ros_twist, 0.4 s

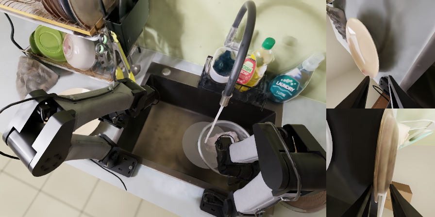R 162 -333 219, 23 -92 -32, 8 -31 95, 39. L 123 299 283, -12 65 -75, 13 -74 -66, 42. Camera -38 4 907, 41 16 -90, 37 -93 1

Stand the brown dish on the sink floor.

right_twist: {linear: {x: -0.013, y: 0.091, z: 0.048}, angular: {x: 0.07, y: -0.06, z: 0.05}}
right_gripper: {position: 0.039}
left_twist: {linear: {x: -0.004, y: 0.071, z: -0.080}, angular: {x: -0.01, y: 0.00, z: 0.00}}
left_gripper: {position: 0.041}
